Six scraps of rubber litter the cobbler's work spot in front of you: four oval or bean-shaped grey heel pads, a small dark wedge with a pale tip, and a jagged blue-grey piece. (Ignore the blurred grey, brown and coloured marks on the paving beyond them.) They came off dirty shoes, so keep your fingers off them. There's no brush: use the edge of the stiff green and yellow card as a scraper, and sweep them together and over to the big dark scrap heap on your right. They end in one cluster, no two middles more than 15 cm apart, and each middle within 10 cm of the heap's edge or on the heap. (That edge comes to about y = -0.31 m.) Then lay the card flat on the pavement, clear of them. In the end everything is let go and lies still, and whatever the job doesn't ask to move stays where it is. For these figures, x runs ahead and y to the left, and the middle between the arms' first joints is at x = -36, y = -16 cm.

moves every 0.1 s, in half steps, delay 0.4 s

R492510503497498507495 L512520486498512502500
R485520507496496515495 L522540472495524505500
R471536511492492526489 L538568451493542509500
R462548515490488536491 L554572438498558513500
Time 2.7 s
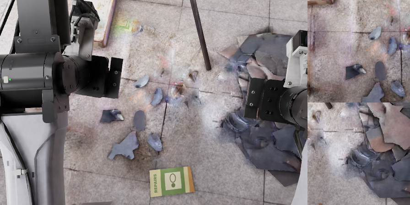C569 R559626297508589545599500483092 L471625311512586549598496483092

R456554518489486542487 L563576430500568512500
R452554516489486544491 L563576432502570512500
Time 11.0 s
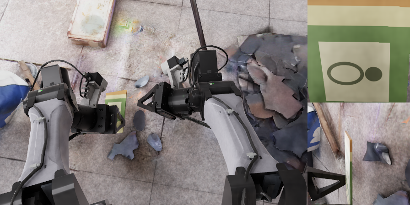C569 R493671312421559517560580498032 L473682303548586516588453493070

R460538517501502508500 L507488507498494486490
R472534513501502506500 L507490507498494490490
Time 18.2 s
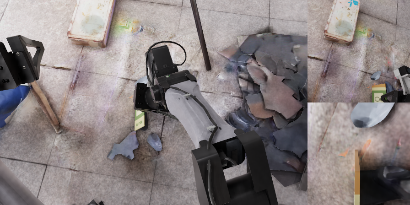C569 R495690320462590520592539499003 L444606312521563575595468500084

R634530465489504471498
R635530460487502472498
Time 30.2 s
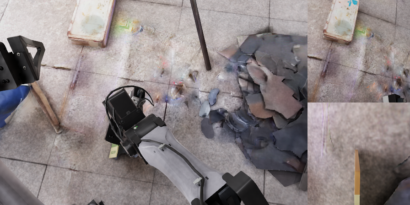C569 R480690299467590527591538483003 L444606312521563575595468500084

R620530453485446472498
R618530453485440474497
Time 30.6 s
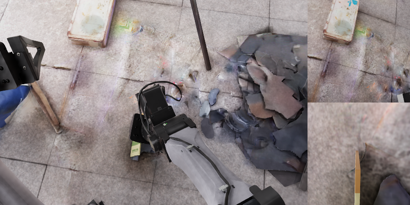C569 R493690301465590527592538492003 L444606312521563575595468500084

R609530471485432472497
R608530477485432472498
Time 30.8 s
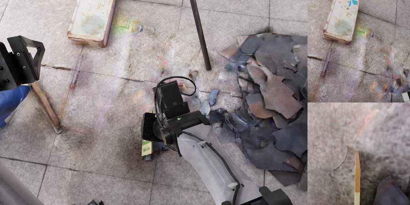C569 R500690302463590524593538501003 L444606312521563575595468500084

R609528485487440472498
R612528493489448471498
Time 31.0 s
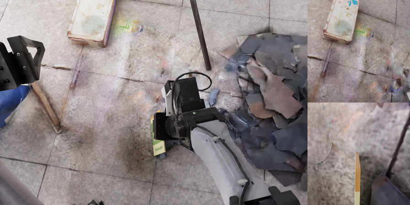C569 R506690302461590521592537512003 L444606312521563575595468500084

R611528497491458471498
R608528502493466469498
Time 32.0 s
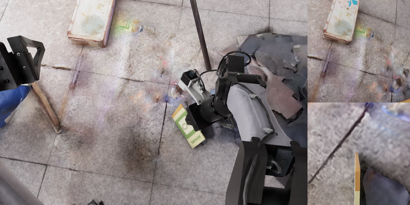C569 R525690307457590504580536548003 L444606312521563575595468500084

R481384463496506490498
R491434459489508496498
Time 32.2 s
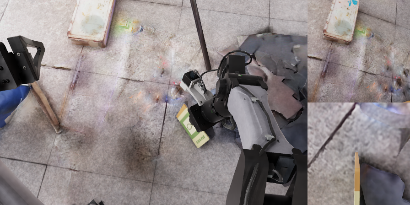C569 R528686306466594507582526551003 L444606312521563575595468500084

R500474455486510498498
R500484465486508500498
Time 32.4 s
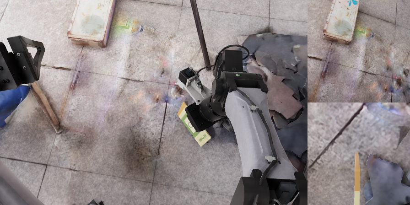C569 R526678306470595510582521553003 L444606312521563575595468500084

R500482474490508502498
R498480476492506501498
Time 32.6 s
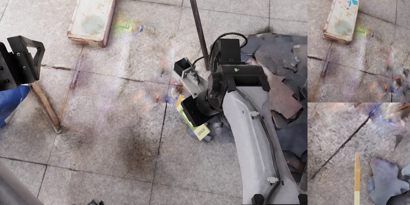C569 R524669306472595513582517554003 L444606312521563575595468500084

R499480482496504501498
R498482490
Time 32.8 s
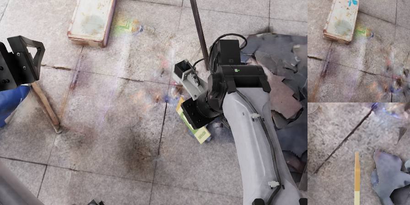C569 R524669304473596510583517553003 L444606312521563575595468500084

R499484496
R498490498
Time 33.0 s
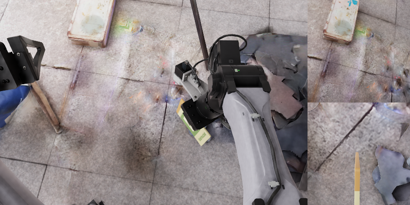C569 R524669303474596508584518551003 L444606312521563575595468500084

R498498500
hold
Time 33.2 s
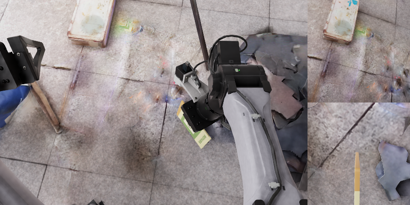C569 R524668301474596507584520550003 L444606312521563575595468500084

hold
hold
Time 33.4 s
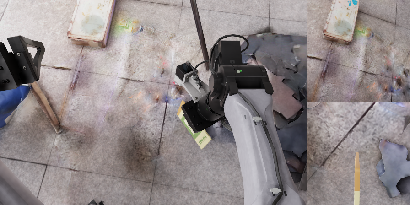C569 R524667301474596508585519550003 L444606312521563575595468500084

R482508501499506508498
R467516500496510515498
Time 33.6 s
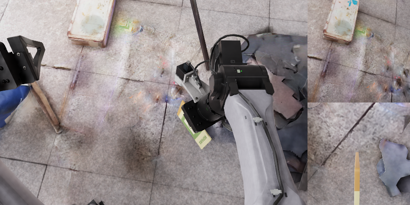C569 R524667301474596508585519549003 L444606312521563575595468500084

R441526498495520527498
R420538498494526536498
R407542500493530544498
R400540507496534547498
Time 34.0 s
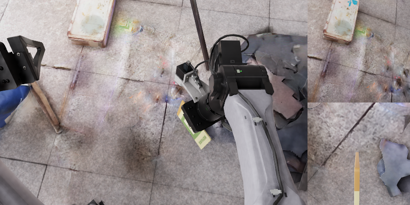C569 R524667300473596507585520548003 L444606312521563575595468500084

R399536513498536549498
R399534515498536549498
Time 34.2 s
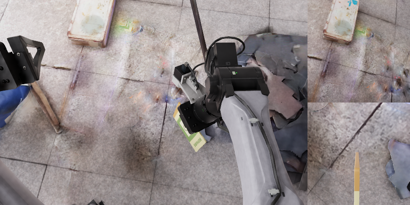C569 R520669299470595506586525544003 L444606312521563575595468500084

R398530520499536551498
R398528522501538551498
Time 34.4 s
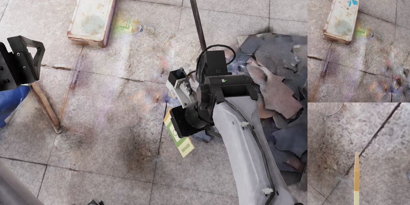C569 R514672297463593505587533537003 L444606312521563575595468500084

R398524522501538551498
R399520524501538553498
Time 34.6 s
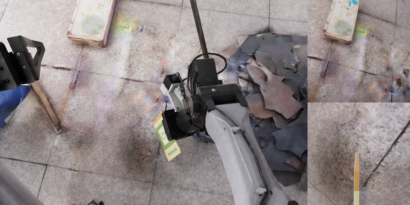C569 R506677296453588506586544527003 L444606312521563575595468500084

R397516528503536554498
R397514528503536554498
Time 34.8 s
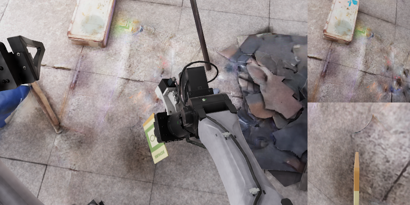C569 R501680296448585508584550520003 L444606312521563575595468500084

R412518529505532552498
R428524531505528552498
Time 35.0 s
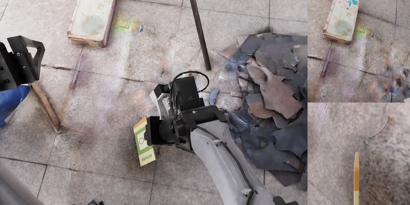C569 R494683295442581511581557511003 L444606312521563575595468500084

R460530529506520546498
R482528523509512539498
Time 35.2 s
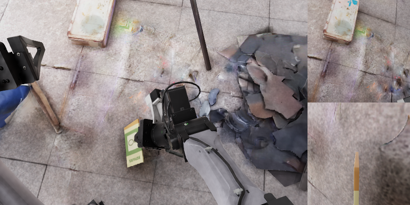C569 R487687294436575515576565503003 L444606312521563575595468500084

R494516521511504531498
R502520514510502523498
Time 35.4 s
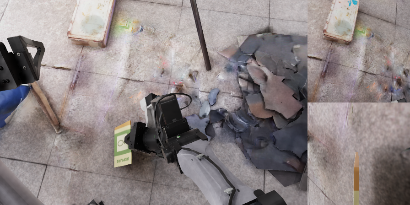C569 R481689294430569520570572496003 L444606312521563575595468500084

R505516507509500515522
R504514501506500509522
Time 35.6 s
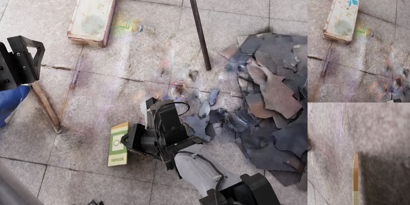C569 R478693296424561524561579492003 L444606312521563575595468500084

R504510499503498506516
R502506500505498505500
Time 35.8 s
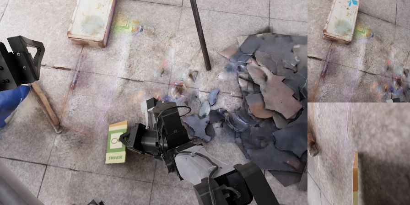C569 R478694297422557525557582492003 L444606312521563575595468500084

R502506498505498505500
R502506498505498505500
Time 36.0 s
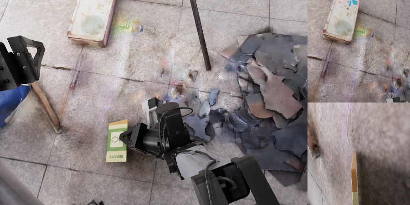C569 R478695297421555526555583493015 L444606312521563575595468500084

R512504498503498506500
R522498498505498505500
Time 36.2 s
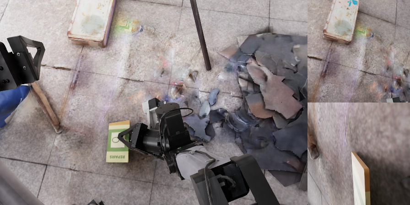C569 R478695298421555526555583493023 L444606312521563575595468500084

R536494500505498503500
R544492494506496501500
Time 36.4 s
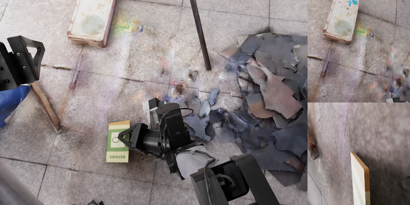C569 R479696297420555526555583493023 L444606312521563575595468500084

R549470490507494493509
R552450481503490483509
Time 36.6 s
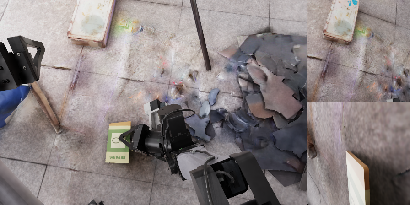C569 R480696297420554527554584491023 L444606312521563575595468500084

R549416479501488471519
R548396482497490462514
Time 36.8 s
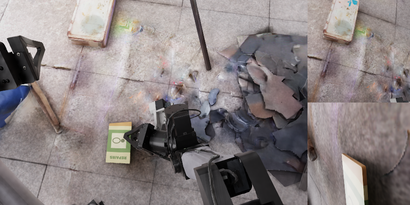C569 R483696298420553528553584490023 L444606312521563575595468500084

R551392477494492452522
R559404465487496445515
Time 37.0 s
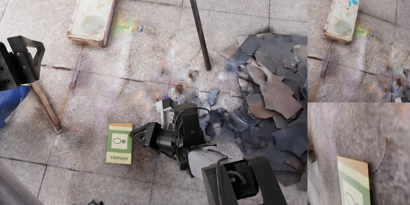C569 R488695299421554530554584490029 L444606312521563575595468500084

R552454459480498455508
R540492459480498467500
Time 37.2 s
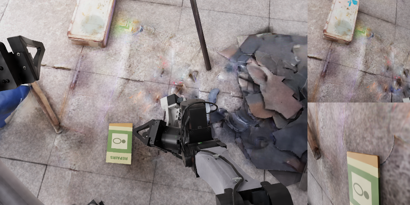C569 R491687299423556530558582494041 L444606312521563575595468500084

R529518458482498479500
R522512472489498484500
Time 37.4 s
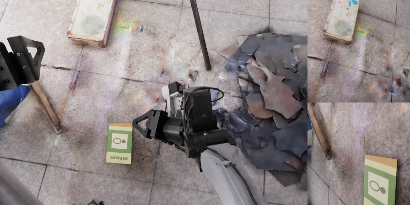C569 R493675301428561531564577498055 L444606312521563575595468500084

R516502485498498488500
R513498492500498490500
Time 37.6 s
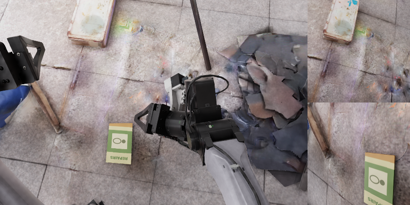C569 R496669300433568530571571497059 L444606312521563575595468500084

R510494496503498493500
R504490501
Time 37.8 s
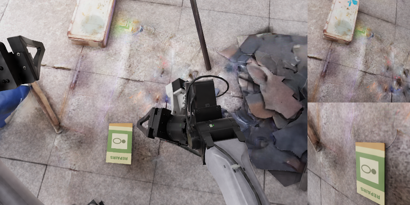C569 R497671297435572526573568493059 L444606312521563575595468500084

R503488504
R501490504
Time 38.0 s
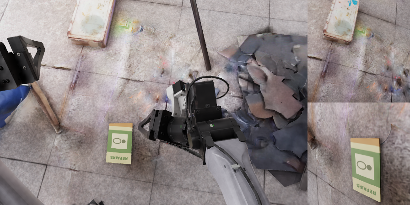C569 R498672296437574524574566492059 L444606312521563575595468500084

R498494502
hold
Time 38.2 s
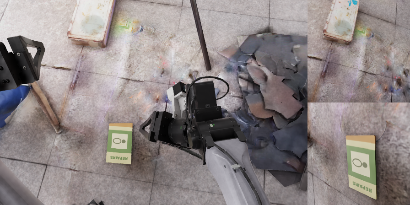C569 R499673295438575523576565492059 L444606312521563575595468500084

hold
hold
